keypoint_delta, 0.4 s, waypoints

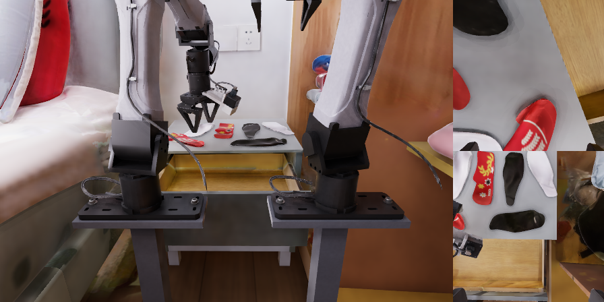R 122 -40 682, 1 88 47, 100 0 -3, 92. L -72 202 761, 1 99 10, -47 9 -88, 79. Camera 594, -1 35 94, 100 3 0

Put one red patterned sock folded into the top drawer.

R500500500 L488496523488492487503511469
